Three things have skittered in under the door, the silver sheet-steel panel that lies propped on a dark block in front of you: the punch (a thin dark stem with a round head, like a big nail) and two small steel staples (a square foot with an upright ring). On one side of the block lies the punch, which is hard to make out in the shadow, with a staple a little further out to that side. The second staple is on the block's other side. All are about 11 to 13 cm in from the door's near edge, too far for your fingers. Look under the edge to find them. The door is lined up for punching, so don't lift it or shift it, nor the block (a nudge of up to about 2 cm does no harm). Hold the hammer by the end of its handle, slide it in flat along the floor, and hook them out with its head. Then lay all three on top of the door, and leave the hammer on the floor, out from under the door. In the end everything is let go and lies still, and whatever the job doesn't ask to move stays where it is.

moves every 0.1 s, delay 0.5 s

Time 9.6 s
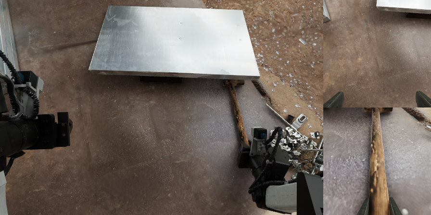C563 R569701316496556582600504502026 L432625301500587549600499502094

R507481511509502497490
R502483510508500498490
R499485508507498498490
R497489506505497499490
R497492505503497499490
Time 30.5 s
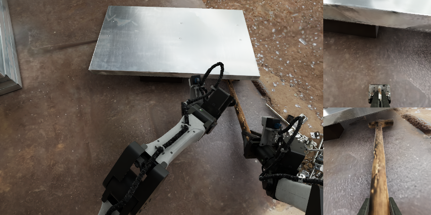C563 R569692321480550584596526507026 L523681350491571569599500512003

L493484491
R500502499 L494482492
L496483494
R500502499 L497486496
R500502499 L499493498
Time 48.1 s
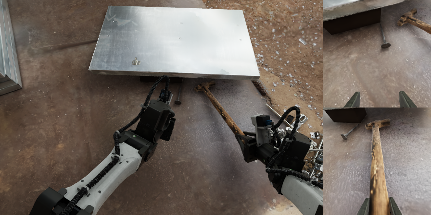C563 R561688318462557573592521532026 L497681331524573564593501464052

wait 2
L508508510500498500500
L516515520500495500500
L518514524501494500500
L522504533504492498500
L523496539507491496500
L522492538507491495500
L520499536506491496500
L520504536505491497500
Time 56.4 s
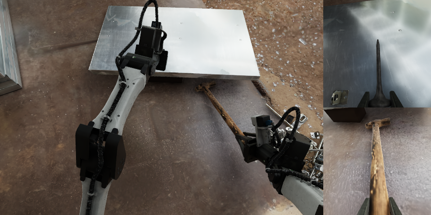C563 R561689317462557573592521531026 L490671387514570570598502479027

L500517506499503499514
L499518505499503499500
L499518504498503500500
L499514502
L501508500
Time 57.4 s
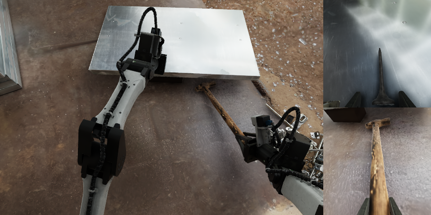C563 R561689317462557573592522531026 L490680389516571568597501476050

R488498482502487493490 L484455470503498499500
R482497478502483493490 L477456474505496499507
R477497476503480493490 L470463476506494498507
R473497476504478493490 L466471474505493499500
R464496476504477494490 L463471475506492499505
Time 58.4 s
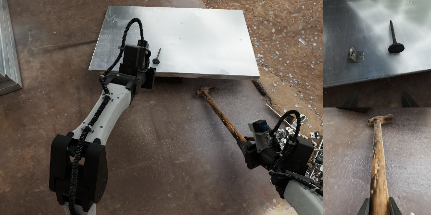C563 R561688311463562569590506543026 L475676368512575565598501481060

R441487496506492504490 L466473476507493499505
R444485502507497505490 L466474476507493499505
R446482506508500505490 L467474476507493499500
R446480507509501506490 L469474475507494500505
R446479510510503506490 L470475476506495500505
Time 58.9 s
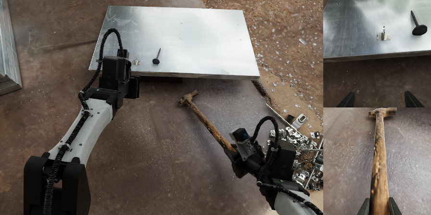C563 R546691305458566562583501556026 L463673359507573568599501489066

R445478512510504507490 L470476476506495500500
R455477514510503508490 L478478482506496500500
R453473515510503509490 L479480480505496500505
R447471517511502509490 L478481479505496500505
R438470517511502509490 L472482475505496500500
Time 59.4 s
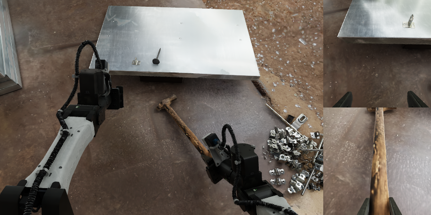C563 R528693302461569561584499555026 L449671349501572569600501499075

R446468517511501510490 L477481480505496500500
R444467517511501511490 L478481480505497501505
R441466517511502512490 L479482479505497501505
R433466517511503511490 L474484474505496501500
R442466516511502512490 L479484479505497500500
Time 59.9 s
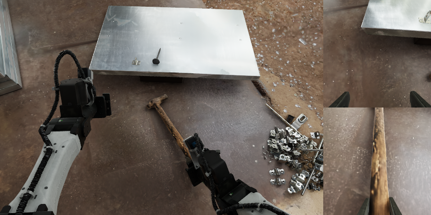C563 R516695301469571564587495548026 L438670341496571570600500505079

R442466515511503512490 L480483479504497500505
R441467515511504512490 L479484478504497501505
R434468516510505512490 L475486473503496501500
R443468514510503513490 L481488477503497501500
R457471512510502513490 L482489477502498500506
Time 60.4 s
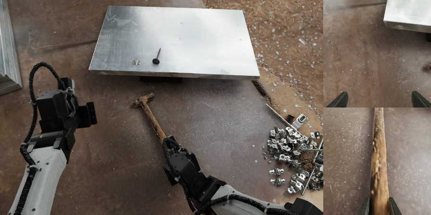C563 R500696302472570565589493546026 L427668333491570571599500512084

R469474510511502513490 L484492477501498500506
R472476511512501513490 L483492475
R472476512512501513490 L487493476501498500500
R473475512512501513490 L493494480
R474478511513500513490 L500496484
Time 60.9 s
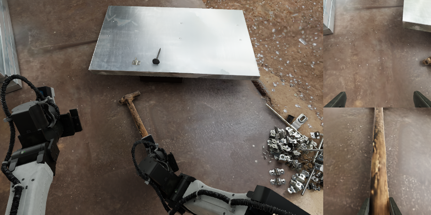C563 R487696303474569568591493542026 L417665326486567573598500518091

R475480511514500514490 L504495489
R477479510513500514490 L506496490
R478479509513499513490 L506496491
R479479509513499513490 L505495490
R479478509513499513490 L505496490
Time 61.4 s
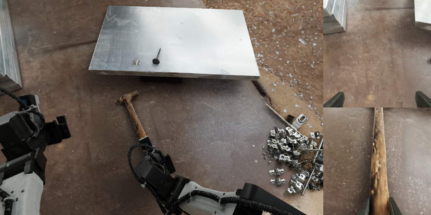C563 R485697303475566570591492540026 L409664321483566573598501522094

R480479509514499512490 L504496492
R480480509514499512490 L503500495
R480480508513499511490 L502503497
R482480507511499510490 L501503498
R484480506509498509490
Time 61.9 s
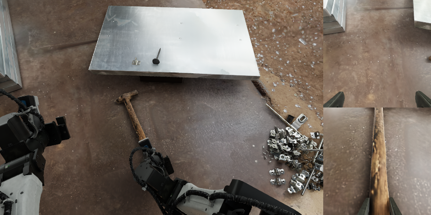C563 R484700304473563573592494539026 L410663320484565574598501521094

R484481505508498508490
R484481505508498508490 L499498501
R484480505508498508490 L499498501
R485481505507498508490 L500498501
R486481505506498508490 L500498501
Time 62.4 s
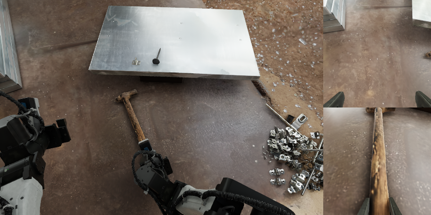C563 R483700305471557577592495539026 L411664318484567573598500521094

R486481504506498508490 L499498501
R487482504505499508490 L499498501
R488483504505499508490
R491486503504500506490 L499498501
R494490503502500505490
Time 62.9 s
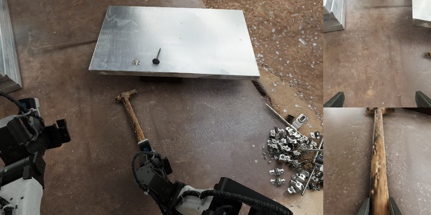C563 R483700305471556577592494539026 L411664318484567573598500521094

R497493502501500503490
R498496502
R499497501
R499497501
R499498501
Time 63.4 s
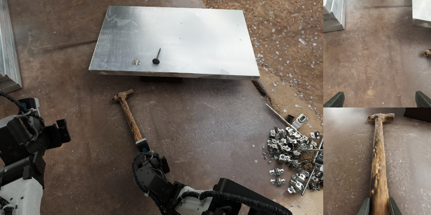C563 R480696306467551579592497540026 L411664318484567573598500521094

R499498501
R499498501
R499498501
R499498501
R499498501
R499498500
R499498500
R499501500501500501490
R499504500503500502490
R499507500504500503490
R500511501505500503490
R503514499504500500524
R506515498502501498524
R508515496501501496520
R513526493497501491500
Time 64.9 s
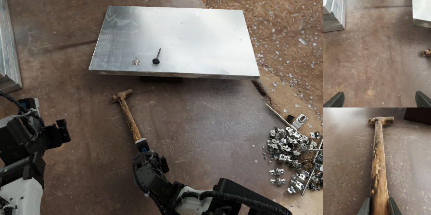C563 R479695306465548580592500540026 L410664318484567573598500521094

R515532492495501488500
R516535491495501487500
R519520493491500485500
R520501496487500485500
R518480500486500488500
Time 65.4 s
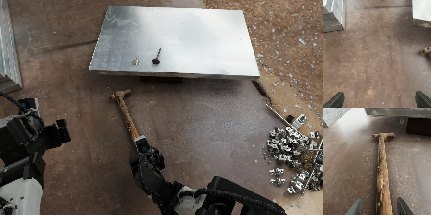C563 R475690309460537584591508541048 L410664318484567573598500521094

R519464504487501493500
R524464506487502495500
R530478503485502493500
R538489499485503493507
R542493498487503495507
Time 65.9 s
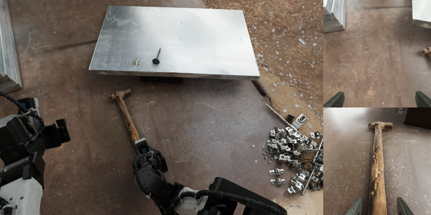C563 R479692307465548580592498540048 L410663318484566573598500521094

R543493498489504497500
R545492498490504498500 L513504496501499500500
R547496496490503497500 L526509492502498500500
R547499494489503496500 L534513487502496501500
R546499493490502496508 L537520484501495501500
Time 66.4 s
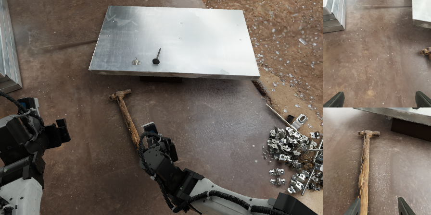C563 R491678312472557577594498535055 L410663318484566573598500521094

R545498493490502497508 L532522483501492501500
R544498492490502497500 L527522483501491501500
R544498492490502497500 L526521483502490501500
R543498492490501498500 L526520484502489501500
R541497493490501498500 L524520484502489502500
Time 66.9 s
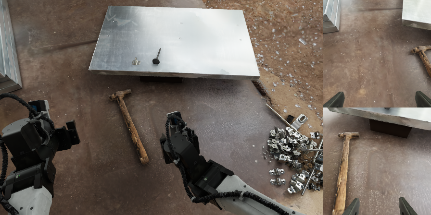C563 R506672315479561576596500527058 L422664316486564576598500518094

R540494493491501499508 L523520484502488502500
R538490494492501500508 L522520483503487502500
R536485496493500501500 L521519483503487502500
R521485496495499502500 L520519482504486503500
R506488495497497502500 L520519482504485503500
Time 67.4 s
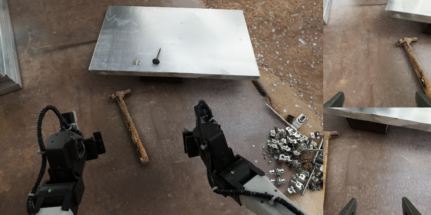C563 R525670317488566574598498518062 L438670311486562577598499519094

R496493493497495502500 L517521482504486503500
R496493493498496502500 L516523482503485504500
R496491495499497502500 L515523481504485505500
R497491495499498503500 L515521482504486505500
R497491497500498503500 L515517483505486505500
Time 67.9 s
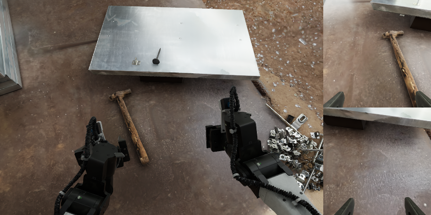C563 R540668318494571570599497512069 L455674307483559579598499522094

R498494498 L515512484506486505500
R498498499 L514509485506487506500
L502506487505489506500
L496506488504489508500
L494506488504491509500
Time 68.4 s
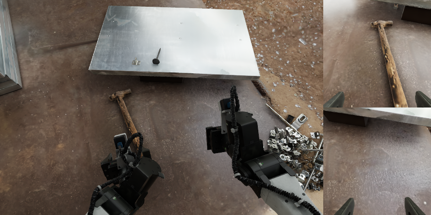C563 R539667316491572569599499515069 L470682301479558579596499527094

L497507488503493510500
L495506488503494511500
L491505490502494511500
L490504491502495512500
L489503491502496512500
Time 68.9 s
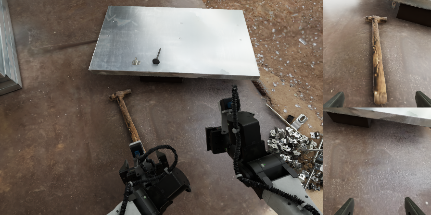C563 R538666316489572568599500516069 L480685299475555580594494534094

L489503491502496513500
L489503491502497513500
L488503492502497513500
L485502493502498514500
L483500494502498514500
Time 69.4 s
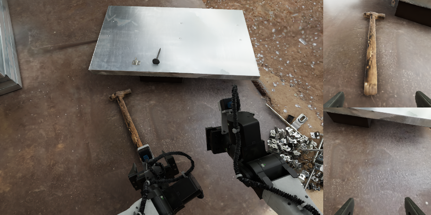C563 R538666316489572568599500516069 L485687297473555579592492537094

L482499494502499514500
L483499494502499514500
L483500495501499514500
L484500495501499513500
L486499496501499510500
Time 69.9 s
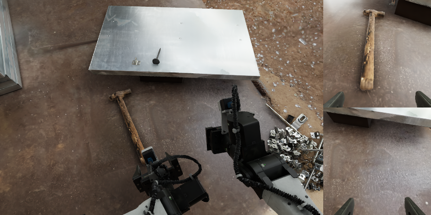C563 R538666316489572568599500516069 L487688296471554579592491539094

L490499497500500507500
L494500498500500504500
L496502498
L497502499
L498503499
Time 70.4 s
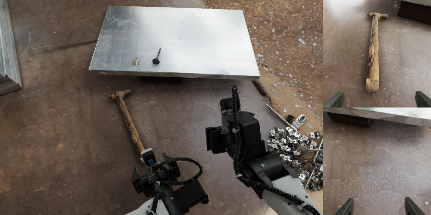C563 R538666316489572568599500516069 L484687295466551579592498540094

L498503499
L499502499
hold
hold
hold
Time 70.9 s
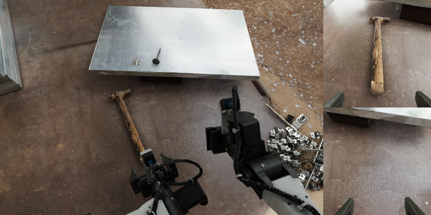C563 R538666316489572568599500516069 L483687295465549580592501540094

L496510511501500500488
L491518522503500501488
L492518523504501500493
L495519530506501499487
L501517535508503497487
L504512530508502497493
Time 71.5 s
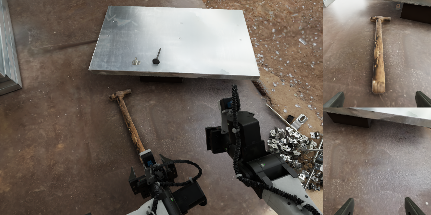C563 R538666316489572568599500516069 L482688295465549580592502540088

L508510524507503496491
L513509520507503494491
L510507515506502494495
L508503511505501495500
L506501507502501496500
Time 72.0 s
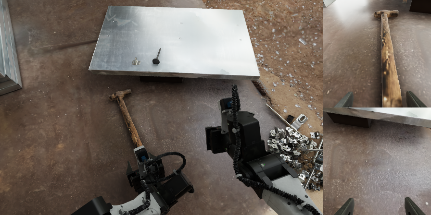C563 R538666316489572568599500516069 L474700302460546579591509541067

L505501506501501496500
L505501505501501496460
L505501505501501496460
L505501504500501497460
L503501503500501497474
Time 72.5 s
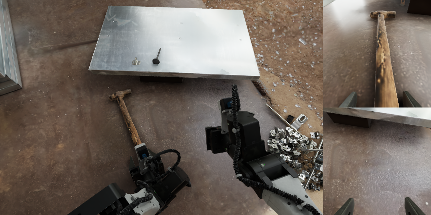C563 R538666316489572568599500516069 L476701305462543582592505540060

L503501503500501497474
L503501503500501497474
L501491507497501497490
L499482511494501497490
L489472512492503496490
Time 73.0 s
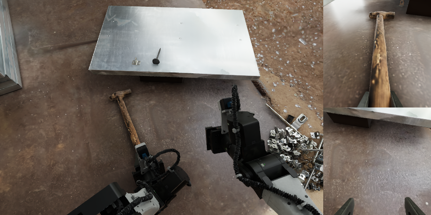C563 R538666316489572568599500516069 L476701306463543582592504539027

L481464512490505496490
L470468506491509498490
L461474499493512501490
L460481495495512503490
L459484500497513503490
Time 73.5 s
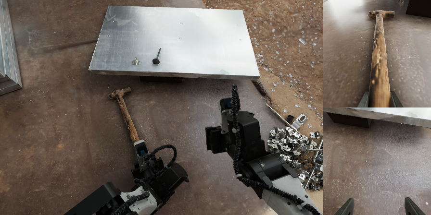C563 R538666316489572568599500516069 L475699309466548581592501538027

L458486505498513503490
L462487507499512503490
L465489511500513503490
L467489515502515502490
L473489515503514501490
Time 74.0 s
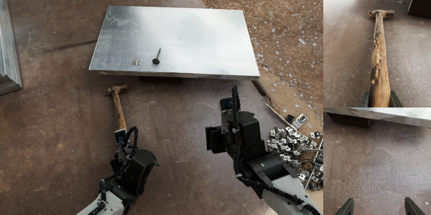C563 R538666316489572568599500516069 L460691310482560578597499523027

L475489520504516501490
L476488526505517501490
L476487530505517500490
L476484534506518500490
L477481536507518500490
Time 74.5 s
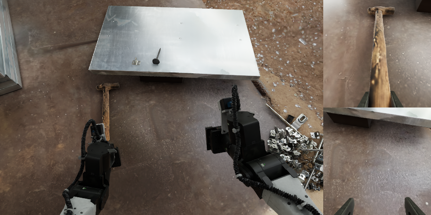C563 R538666316489572568599500516069 L444691313493563577600500509027

L479480536508518501490
L488478529508514501490
L494481526511513501490
L497484524512512500490
L499484524512511499490
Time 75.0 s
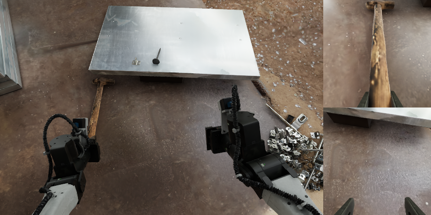C563 R538666316489572568599500516069 L432694320505565576600498495027

L502485522513509499490
L505485520514507499490
L506483518513506500490
L507483516514505500490
L508483514514505499490
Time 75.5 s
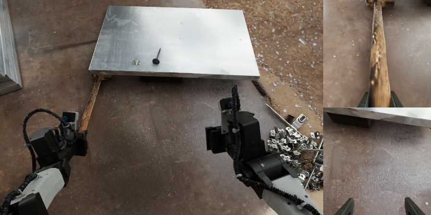C563 R538666316489572568599500516069 L424696325514564576599497484027

L507483514514505499490
L508483514514505499490
L508484514514505498490
L508483514514505498490
L508481513513505498490
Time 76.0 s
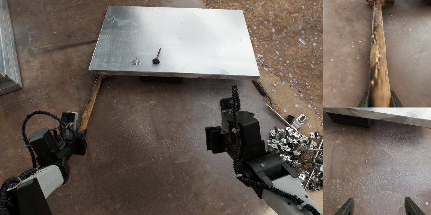C563 R538666316489572568599500516069 L424699327515561578599498483027

L508478513511504498490
L508477512511504498490
L508477512510504498490
L508476512510504498490
L507477512510504499490
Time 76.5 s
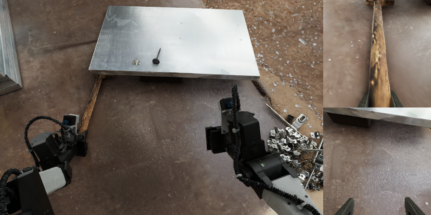C563 R538666316489572568599500516069 L424702327515557581598499482027

L505477512510504500490
L504478512510504501490
L502481510509503502490
L501485508507502502490
L500489506504501502490
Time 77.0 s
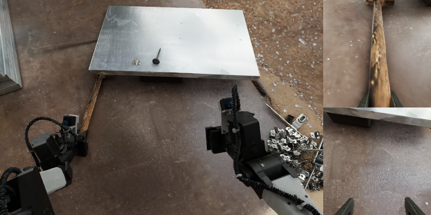C563 R538666316489572568599500516069 L424702327516557581598497483027

L500493503
L500496502
L499498501
hold
hold
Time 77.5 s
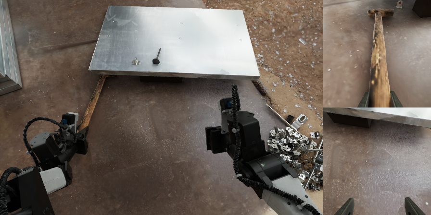C563 R538666316489572568599500516069 L425697330519550585598498479027

L498501500
L499502500
L499502500
L499502500
L498502500
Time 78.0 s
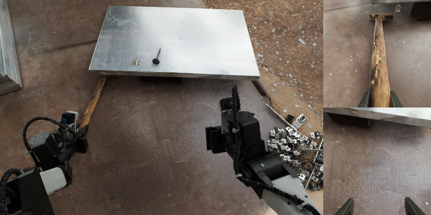C563 R538666316489572568599500516069 L426696330519549585598499479027

L498503500
L498503499
L498503498
L499504498
L502503512
L506502527498499501490
L508502539498498502490
L509507542497497501490
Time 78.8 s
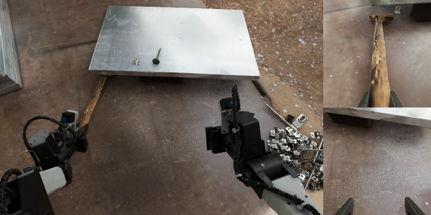C563 R538666316489572568599500516069 L426695331519548586598500479027

L506511539496495500490
L503513539495494500490
L501514537494494500490
L500514533494494500490
L498516525494493500490
L496519513495493499490
